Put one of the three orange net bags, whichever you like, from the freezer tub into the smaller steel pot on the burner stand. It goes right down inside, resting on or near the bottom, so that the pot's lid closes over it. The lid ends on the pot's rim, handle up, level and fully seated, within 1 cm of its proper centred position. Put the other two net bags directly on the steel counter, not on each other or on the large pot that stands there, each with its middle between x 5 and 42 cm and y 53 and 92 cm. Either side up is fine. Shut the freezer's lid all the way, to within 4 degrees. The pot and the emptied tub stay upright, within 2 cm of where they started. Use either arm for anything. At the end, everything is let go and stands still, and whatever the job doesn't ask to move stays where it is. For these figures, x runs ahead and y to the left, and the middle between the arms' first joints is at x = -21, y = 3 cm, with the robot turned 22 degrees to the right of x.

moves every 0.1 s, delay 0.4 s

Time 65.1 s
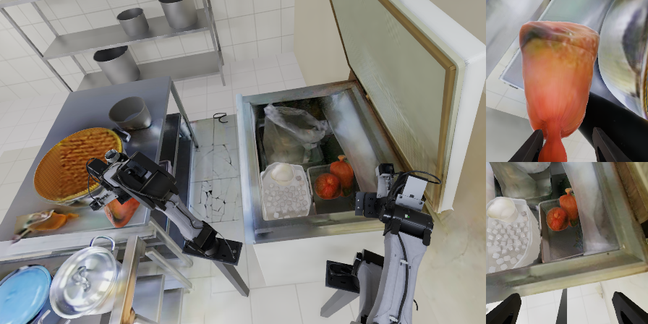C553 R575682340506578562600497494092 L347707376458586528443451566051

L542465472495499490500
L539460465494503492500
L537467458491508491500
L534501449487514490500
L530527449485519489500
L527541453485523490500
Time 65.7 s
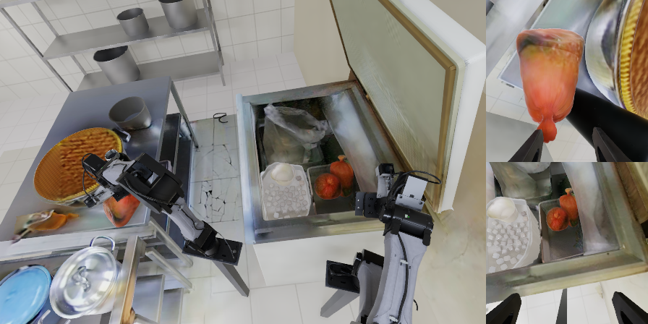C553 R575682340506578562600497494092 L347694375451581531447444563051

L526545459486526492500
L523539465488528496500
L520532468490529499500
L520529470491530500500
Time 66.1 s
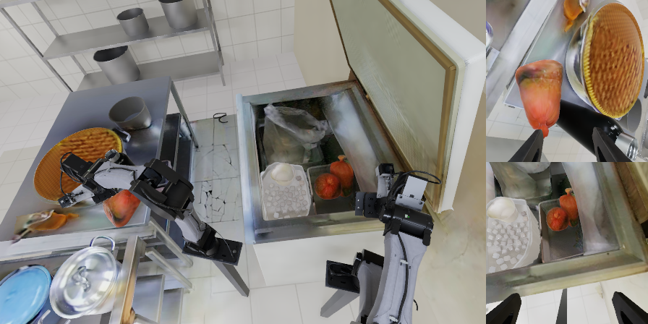C553 R575682340506578562600497494092 L342679362441575530460441570051

L520529472492530500500
L521531473492531500500
L522534475493531499500
L523538477493532497500
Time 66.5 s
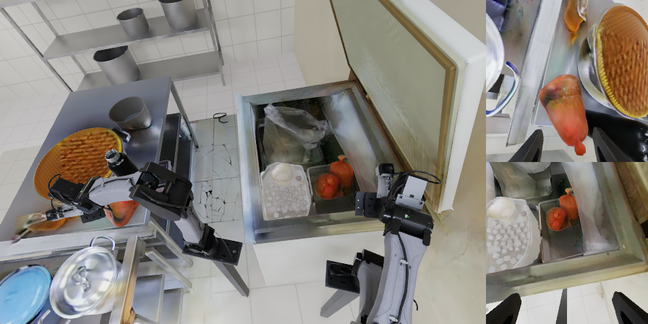C553 R575682340506578562600497494092 L336681345438572531484449585051

L523542479493532496500
L522540480494532495500
L522532480495532497500
L525529481496531496500
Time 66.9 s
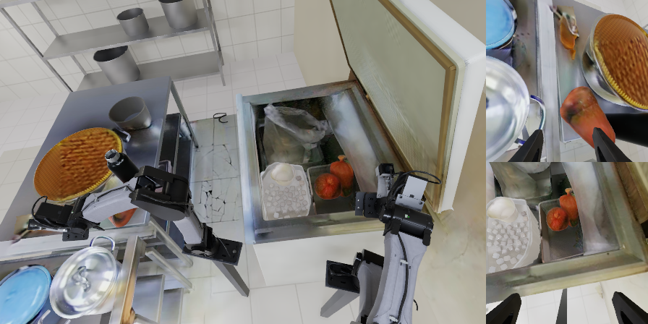C553 R575682340506578562600497494092 L333679330433565535511462592051

L530533483497531494500
L534536485498531492500
L536537487499531490500
L539536489501530489500
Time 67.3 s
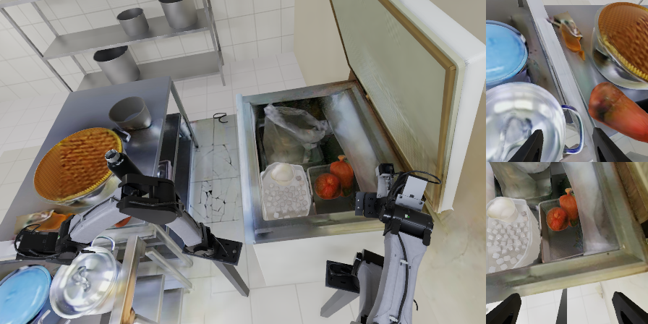C553 R575682340506578562600497494092 L329680316433563538533480592051

L541534494503529488500
L542533505507524486500
L543538515512519484500
L542541522516514482500
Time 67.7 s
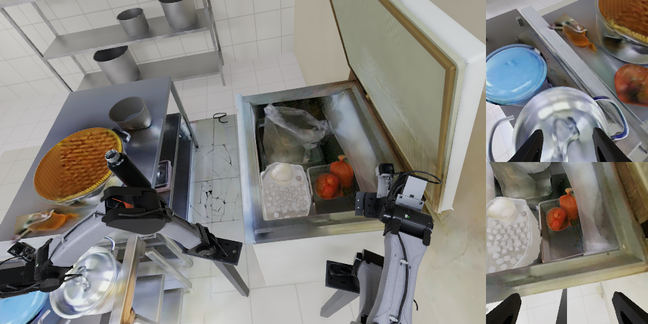C553 R575682340506578562600497494092 L326681298435564540557506582051

L540542523518511481500
L537539522519508481500
L536535523519506482500
L535532525520505482500
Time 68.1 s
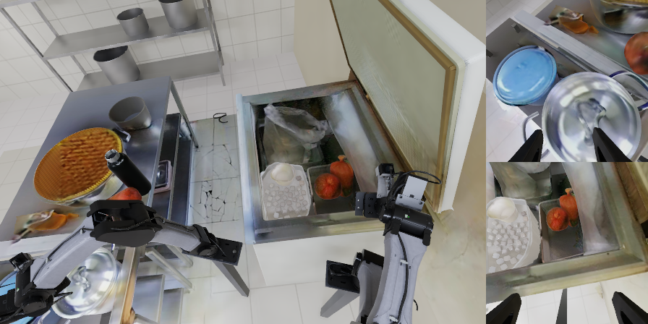C553 R575682340506578562600497494092 L327684289438567542569520569051

L535531526521504482500
L534532526521504481500
L534533526522504481500
L534531527522503481500
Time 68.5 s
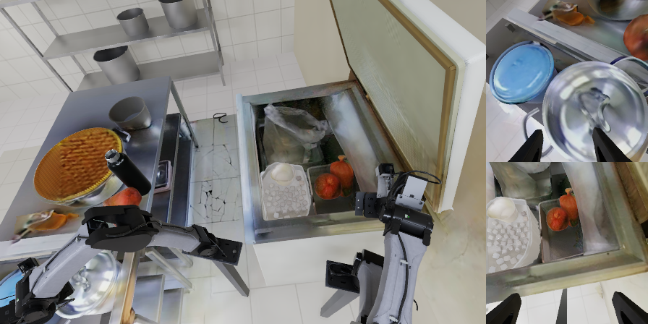C553 R575682340506578562600497494092 L328688286440568542572523565051

L534528529522502480500
L534525531523502480500
L534524532523502480500
L534524532523501480500
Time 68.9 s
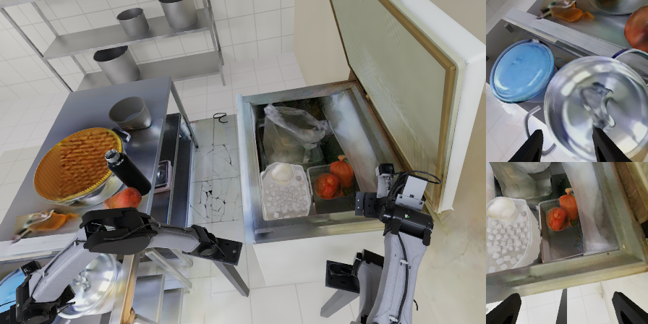C553 R575682340506578562600497494092 L329691284441569542574525563051

L534525532524501480500
L534525532524501479500
L534524532524501479500
L534524532524501479500
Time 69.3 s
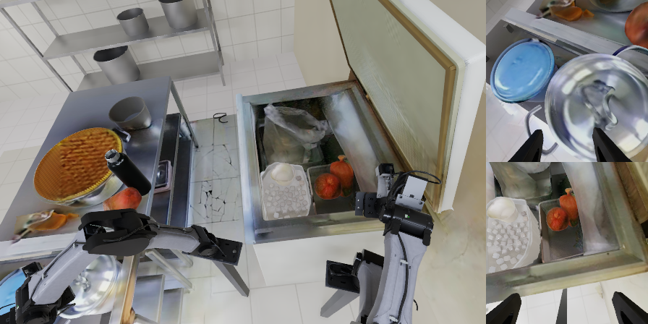C553 R575682340506578562600497494092 L329691284441569542574526562051

L535524533524500480500
L535525533524500480500
L535525533524500479500
L535525533524500479500
L535525533524500479500
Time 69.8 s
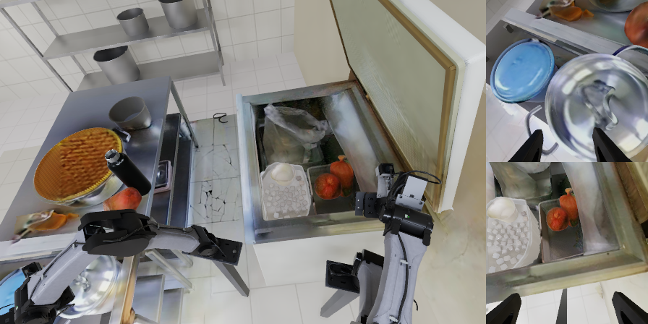C553 R575682340506578562600497494092 L328690284441569542574526561051

L535525533524500480500
L535525533524500479500
L535525533524500479500
L535525533524500479500
L535525533524500479500
L535525533524500480500
L534525531523500480500
L532522528520500481500
L530517525518500482500
L530515524517500483500
L529515524517500483500
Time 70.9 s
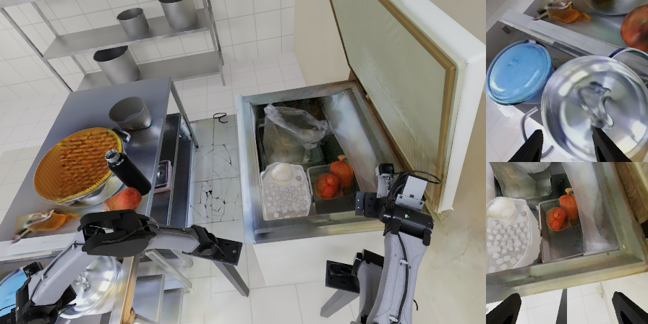C553 R575682340506578562600497494092 L330692286443568546576521562051

L529515524516499483500
L528515524516499483500
L528515523516500483500
L528515523516500483500
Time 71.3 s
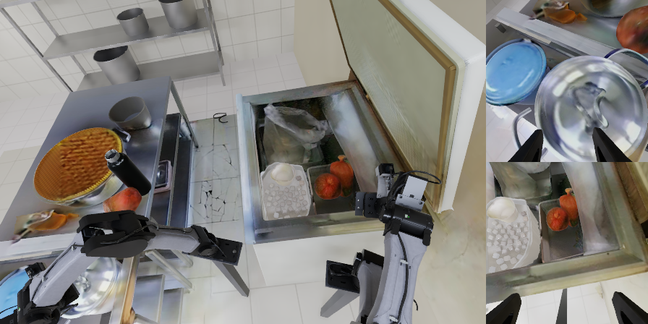C553 R575682340506578562600497494092 L330693286444568547576520562051

L528515523516500483500
L528514523516500483500
L528513523516500484500
L526512522515499485500
L525510520514499486500
L525511520513499485500
L525510519513499486500
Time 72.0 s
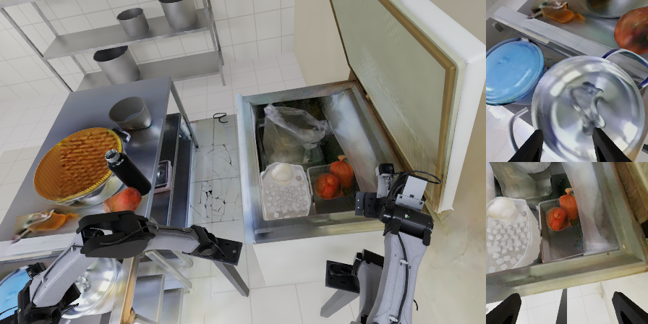C553 R575682340506578562600497494092 L331694287445568549576517562051

L525510519513499486500
L525510519513499486500
L524510519513499486500
L524510519513500486500
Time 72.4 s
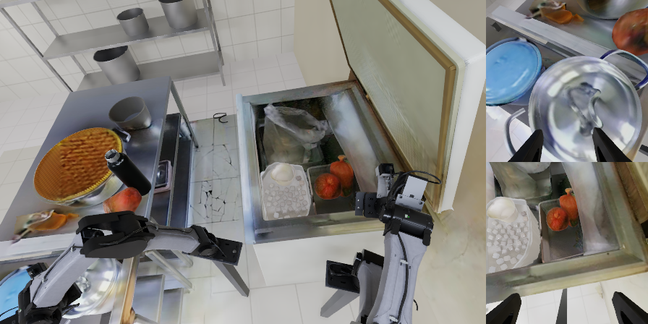C553 R575682340506578562600497494092 L331694287445568549576516563051

L523508518512500486500
L522508517511500487500
L521508516510500488500
L520507515510500488500
L520507515510500488500
L520507515510500488500
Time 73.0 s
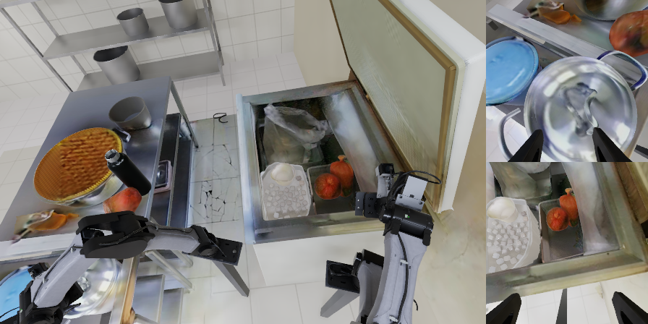C553 R575682340506578562600497494092 L332695288447567551577513563051

L520507515510500488500
L500500500500500500500
L500500500
hold
L505502503502500497500
L508503505503500495500
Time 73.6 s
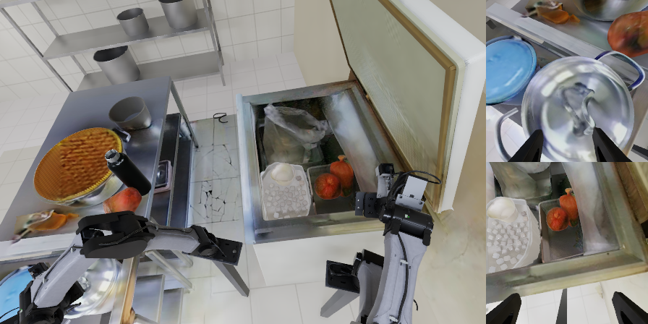C553 R575682340506578562600497494092 L333695289447568552577512563051

L509503506504500495500
L509503506504500495500
L509513516506500492500
L510522526508501489500
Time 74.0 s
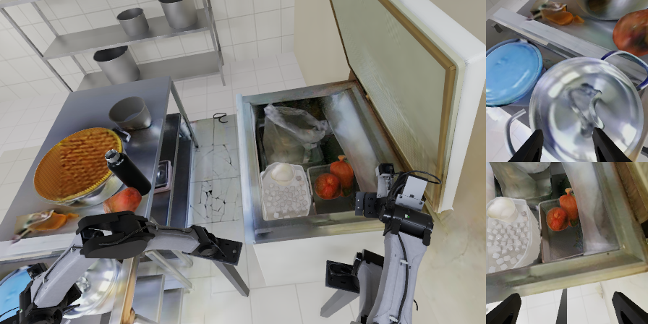C553 R575682340506578562600497494092 L331694288445567550576517563051

L509530534509501487500
L507532535509501487500
L505526528507501489500
L504524521505500491500
L504521516504499492500
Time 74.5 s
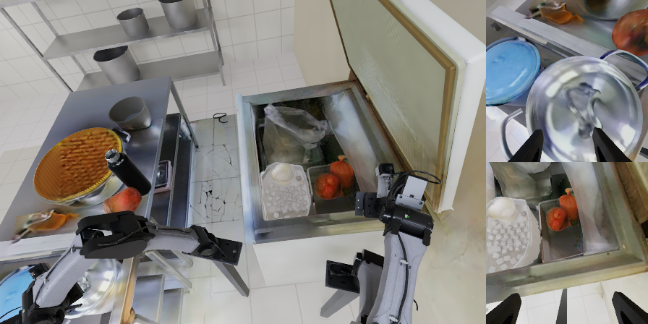C553 R575682340506578562600497494092 L331698290447567552577513563051

L504521516504499492500
L505519515504499492500
L505518514503500493500
L506517512503500493500
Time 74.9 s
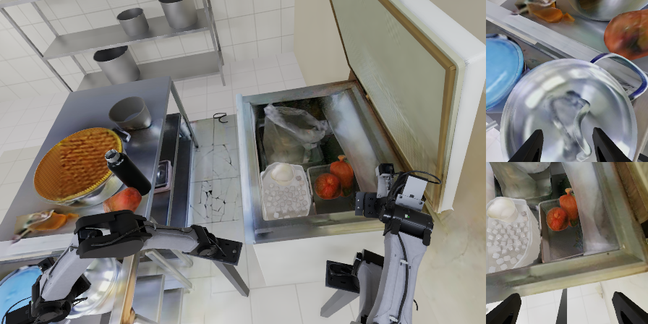C553 R575682340506578562600497494092 L330703296449567554578508562051

L506517512502500493500
L506517513503500492500
L507517514503500492500
L507517513502500492500
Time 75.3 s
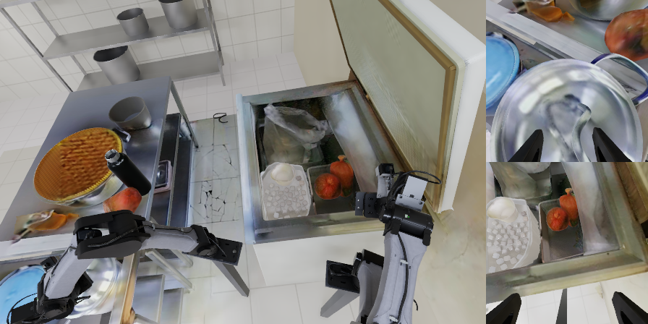C553 R575682340506578562600497494092 L329706298449567555578507563051

L508515511502500492500
L509513510502499492500
L510512509502499492500
L510511509502500492500
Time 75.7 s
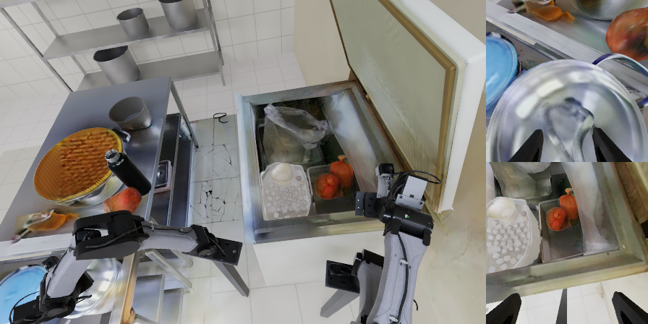C553 R575682340506578562600497494092 L328708299449566555578507562051

L510510508502500492500
L510510508502500492500
L510510508502500492500
L510510508502500492500
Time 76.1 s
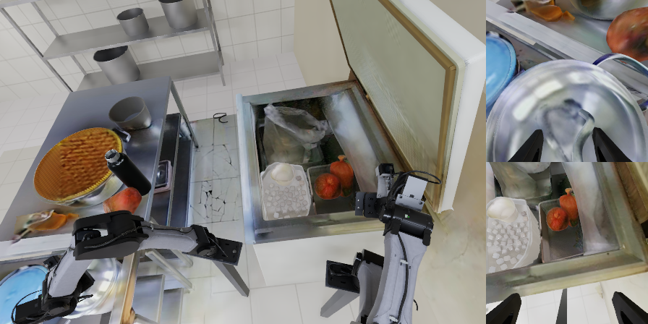C553 R575682340506578562600497494092 L328709299449566555577507563051

L510510508502500492500
L510510509502500492500
L510509508502500492500
L509507506501500493500
L509507504501499494500
L509507504501499494500
L509507504501499494500
L508506504501500494500
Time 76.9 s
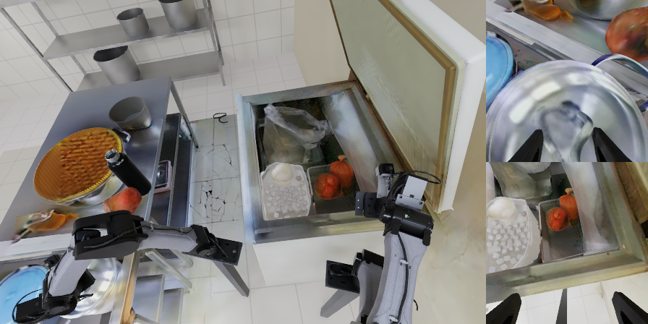C553 R575682340506578562600497494092 L328710300450566556578507562051

L508505504501500495500
L508505504501500495500
L508505504501500495500
L508505504501500495500
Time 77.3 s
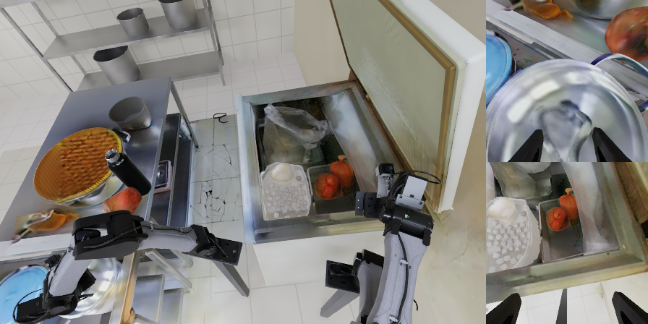C553 R575682340506578562600497494092 L328710300450567556578506563051

L508505504501500495500
L508505504501500495500
L508505504501500495500
L507504503501500495500
L505503502501500497500
L503502501
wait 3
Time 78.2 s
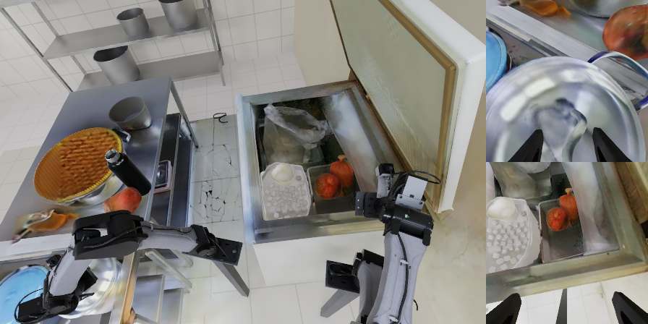C553 R575682340506578562600497494092 L330711301453568556578502563051

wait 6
L500500500500500499460
L500500500500500499460
L500500500500500500469
L498499498499500501482
L498499498498500501482
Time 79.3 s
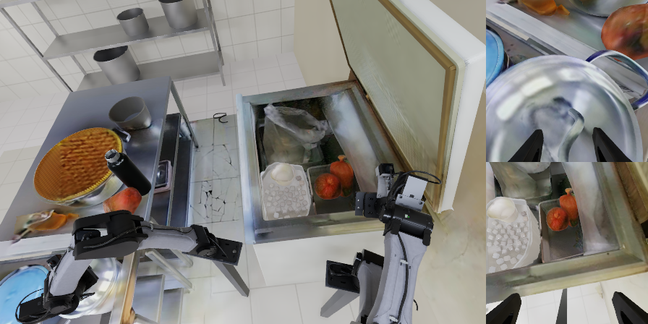C553 R575682340506578562600497494092 L330712301453568556578502563032

L498499498499500501482
L497481499
L497463499500500502490
L491445504501498503490
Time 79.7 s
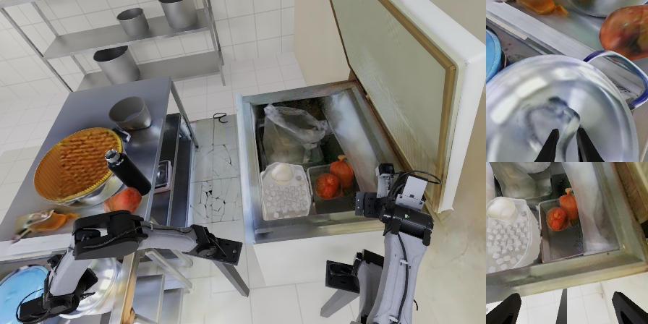C553 R575682340506578562600497494092 L331712302454568557578500563019

L483429510501496505490
L468420522499493508490
L470426519498494511490
L464424525498492512490
L463431524498490512490
L460434524497488512490
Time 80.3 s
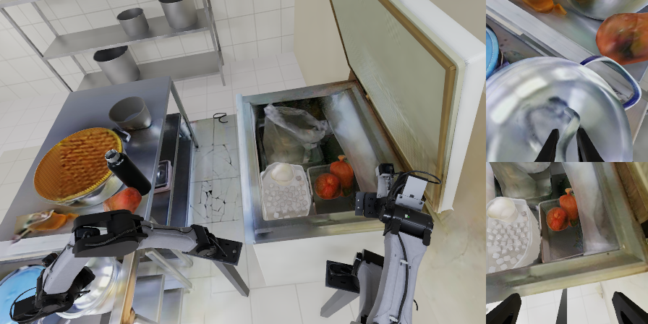C553 R575682340506578562600497494092 L329706305458570557575492565019

L466439515497491515490
L462434515496491518490
L466436505496493519490
L467436499495494521490
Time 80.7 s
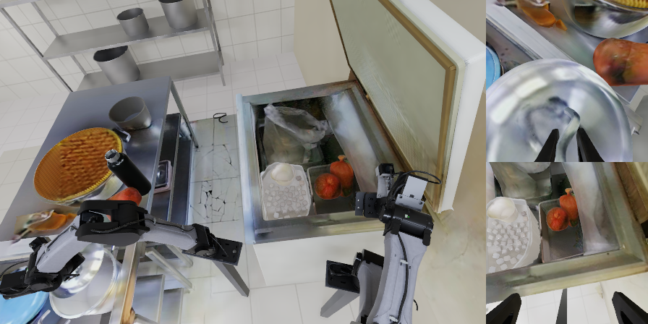C553 R575682340506578562600497494092 L324699316458572555570488570019

L465434509496494521490
L461433521496494521490
L463433519496496522490
L467435510497497523490
